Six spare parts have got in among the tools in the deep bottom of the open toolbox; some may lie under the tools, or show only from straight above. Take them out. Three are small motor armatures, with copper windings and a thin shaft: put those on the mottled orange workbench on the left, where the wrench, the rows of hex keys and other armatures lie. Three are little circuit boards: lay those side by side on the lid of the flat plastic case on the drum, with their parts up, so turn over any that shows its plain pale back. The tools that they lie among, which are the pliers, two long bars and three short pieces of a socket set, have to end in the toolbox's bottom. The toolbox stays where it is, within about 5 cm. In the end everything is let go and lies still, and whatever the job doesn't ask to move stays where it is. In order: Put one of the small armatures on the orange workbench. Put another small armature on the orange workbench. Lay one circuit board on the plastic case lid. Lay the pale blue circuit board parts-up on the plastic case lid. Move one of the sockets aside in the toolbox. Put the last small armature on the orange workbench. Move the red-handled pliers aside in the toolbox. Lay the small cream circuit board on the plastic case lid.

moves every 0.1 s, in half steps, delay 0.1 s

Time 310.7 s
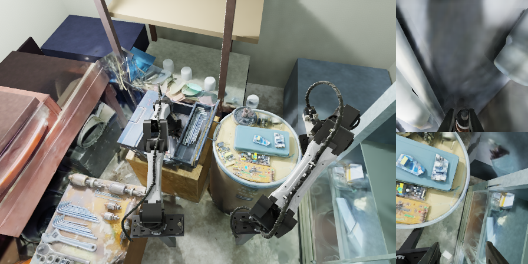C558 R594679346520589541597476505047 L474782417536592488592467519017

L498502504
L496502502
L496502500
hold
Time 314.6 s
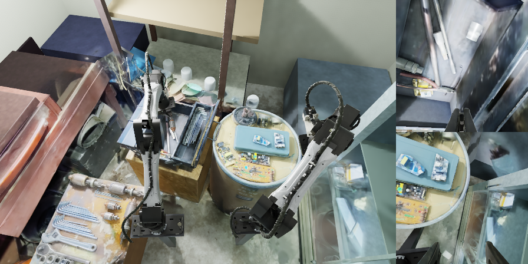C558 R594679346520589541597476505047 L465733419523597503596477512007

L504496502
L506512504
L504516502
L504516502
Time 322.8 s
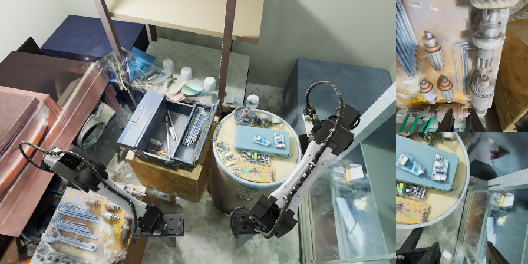C558 R594679346520589541597476505047 L382757343521597489529505596018

L627398568495492508500
L629396568497490510500
L634396566497490508500
L638400561494488506500
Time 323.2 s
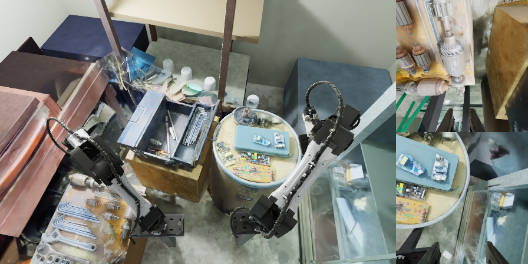C558 R594679346520589541597476505047 L400748354518597484533509594018

L642402559494488504500
L644410561494488504500
L643414569496486506500
L643428573499486508500
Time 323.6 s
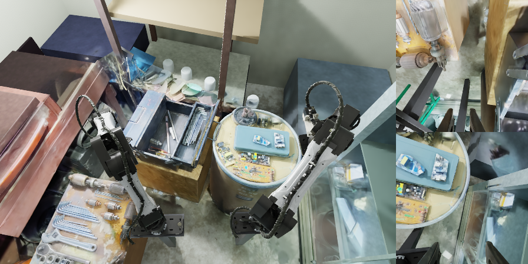C558 R594679346520589541597476505047 L422739366514596478536516592018

L643442575499486508500
L641468573494486506500
L639492573488486507500
L628520566488486507500
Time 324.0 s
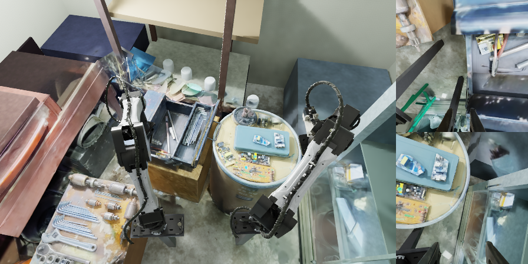C558 R594679346520589541597476505047 L448734383508597477538519590018

L618538561488486507500
L580568529492484505500
L543594509496482504500
L520592495500482502500
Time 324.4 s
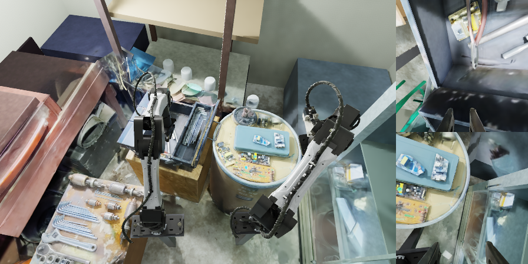C558 R594679346520589541597476505047 L464748389505595469537527589018

L512586505508482501500
L511570515510488499500
L509558519512490497500
L505548520510492495500
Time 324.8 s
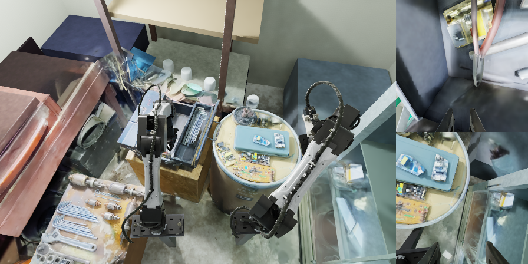C558 R594679346520589541597476505047 L464762387505594468533529590018

L505542514508494494500
L505522512506494494500
L505504510506494496500
L505488508506494496500
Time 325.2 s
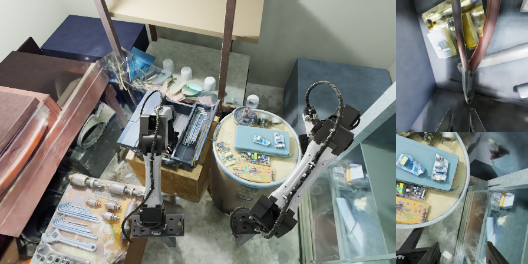C558 R594679346520589541597476505047 L464771389506595469533527590018

L502482506504494496500
L502482504502496496500
L502480504502496496500
L502482504
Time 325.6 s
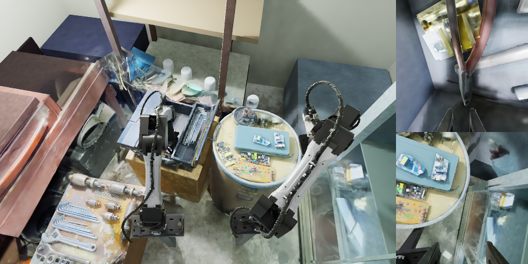C558 R594679346520589541597476505047 L464771389507595470533527591018

L502482504
L502482502
L500482502
L500484504
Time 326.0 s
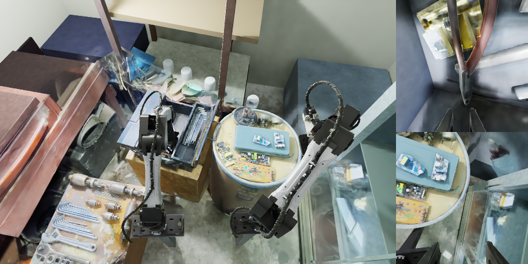C558 R594679346520589541597476505047 L464771389508595469532527591018

L500484506
L500488506
L500492504
L500498504
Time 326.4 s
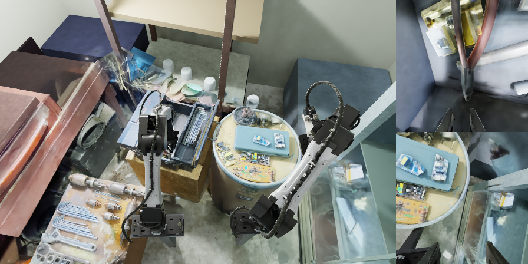C558 R594679346520589541597476505047 L464769389508595470532526591018

hold
hold
hold
L498522500502500502519
L494542496502502502519
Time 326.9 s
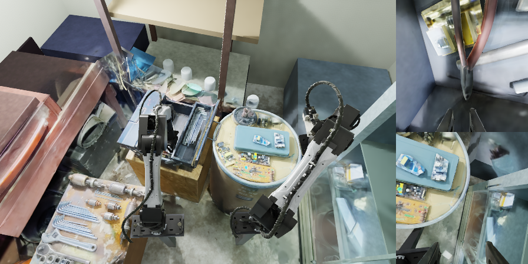C558 R594679346520589541597476505047 L464769389508595470532526591027

L494558494502502502510
L493570490
L493570488
L495570486
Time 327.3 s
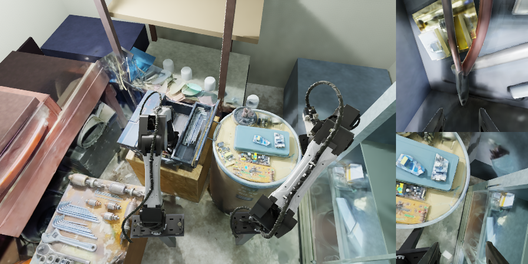C558 R594679346520589541597476505047 L464772390508596473532523592037

L495568480494504502500
L495566480494504502500
L495556480492504503500
L495550480492504503500
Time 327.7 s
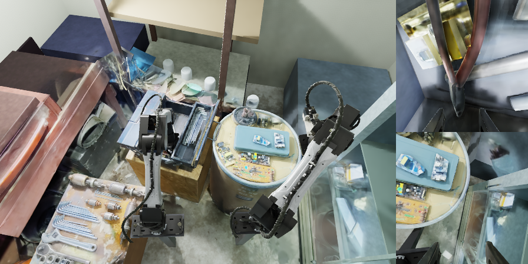C558 R594679346520589541597476505047 L464776390508596474532522592037

L495544480492504503500
L495540482494504502500
L495540482494504502500
L495538480494504502500
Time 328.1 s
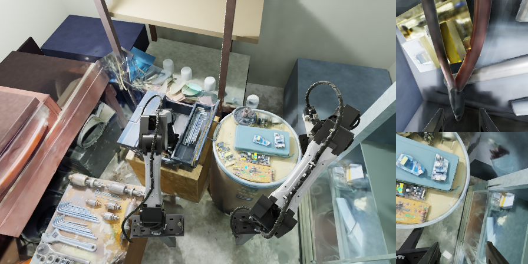C558 R594679346520589541597476505047 L464778390508596474532522592037

L495534480492504503500
L497522484494502502500
L498510496
hold
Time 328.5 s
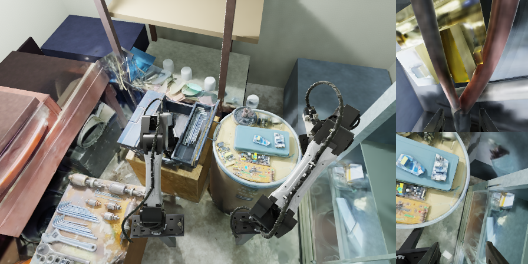C558 R594679346520589541597476505047 L463782387507595471532526591037

hold
hold
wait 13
L502498500500500500463
L502498500500500500463
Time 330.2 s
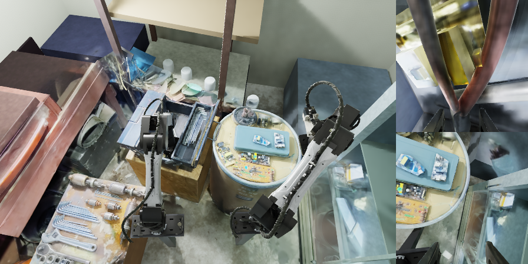C558 R594679346520589541597476505047 L463782388507595471532526591017

L500498500500500500484
L500498500500500500484
L500498500500500500484
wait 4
L500484504504502502490
L500470506506502504490
L505450522516500503490
L510432537524498502490
L523436573538490494490
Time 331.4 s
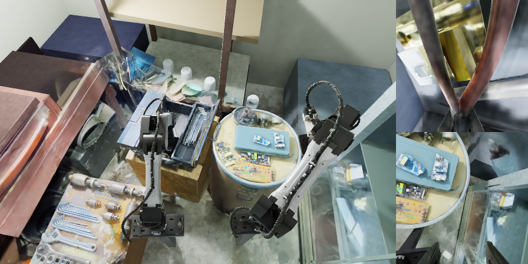C558 R594679346520589541597476505047 L463780388506596472532524591017

L532452600549484485490
L539482610551484481490
L541500614549486479490
L534514596539490483490
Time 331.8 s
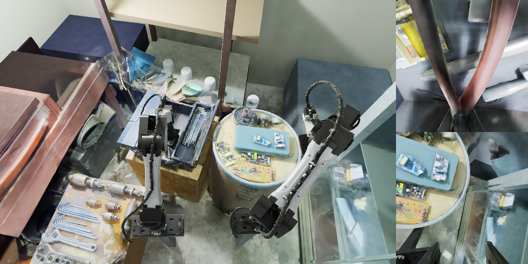C558 R594679346520589541597476505047 L467775400513599493528503596017

L529524578529492488490
L524534559520496493490
L521540543512498495490
L516528529510498495490
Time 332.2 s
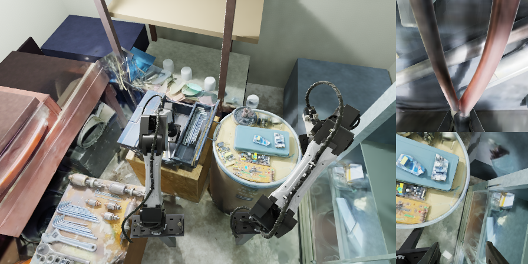C558 R594679346520589541597476505047 L469778408515599502525494597017

L514514527510498495490
L512504523510498495490
L511504521508498495490
L511504521508498495490
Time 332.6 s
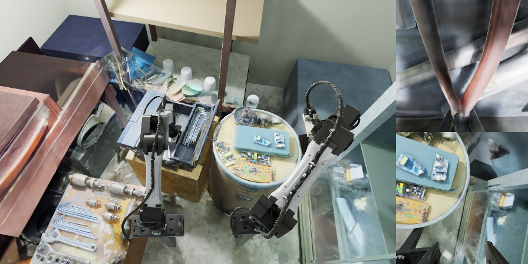C558 R594679346520589541597476505047 L469780409516599503525493597017

L511504519508498497490
L509504515506500498490
L507506510
L504504506
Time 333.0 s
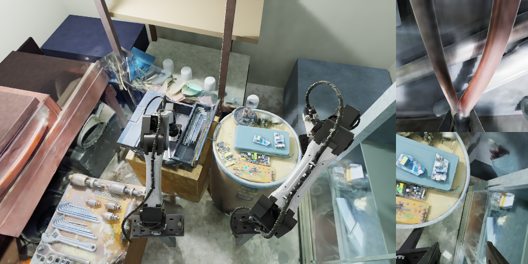C558 R594679346520589541597476505047 L470780411517598506525490596017

hold
hold
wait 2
L498494498500500500514
L498488498500500500509
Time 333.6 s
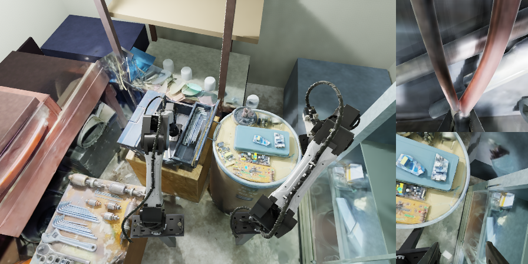C558 R594679346520589541597476505047 L470780411517598506525490596017

L496478496500500500507
L494470494
L491450489506504504500
L489430485510508507500
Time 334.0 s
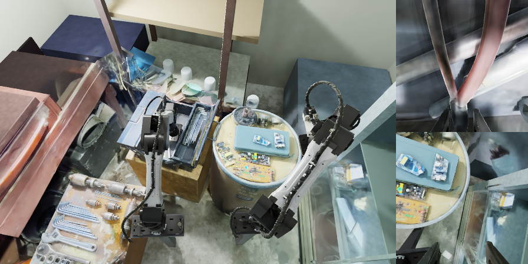C558 R594679346520589541597476505047 L470780411517598506525490596025

L487412483517512511500
L488402493523514513500
L485410491523520515500
L481424487521524517500
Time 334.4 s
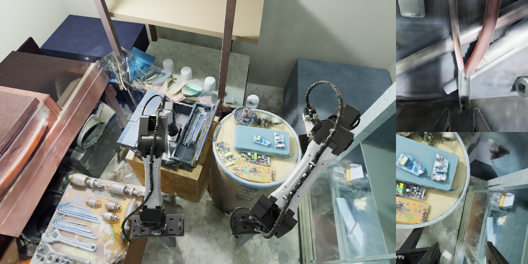C558 R594679346520589541597476505047 L470769407515598511530485594025

L473440482517536521500
L465448480514546525500
L459458481512556527500
L455462479510562527500
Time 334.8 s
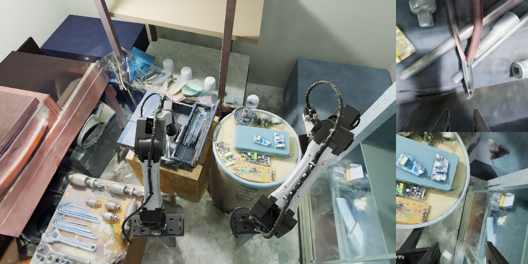C558 R594679346520589541597476505047 L468764404510599514544483588025

L450474475506566528500
L446480473504570530500
L442488474502572528500
L442492476500572526500
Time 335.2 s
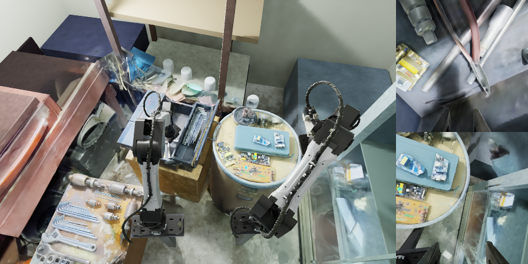C558 R594679346520589541597476505047 L463763400503599512574490566025

L447494479500572524500
L449498481499572520500
L448506477497572516500
L446512477497574514500
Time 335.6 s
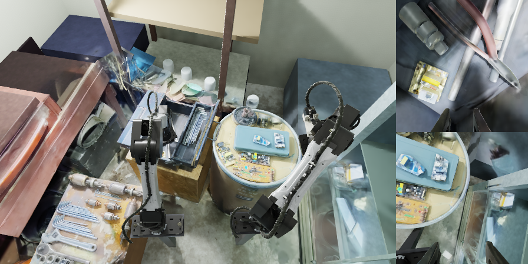C558 R594679346520589541597476505047 L457766396499600509592498538025

L447518479495570510500
L448524477493568508500
L463518482494548506500
L477518483494532504500
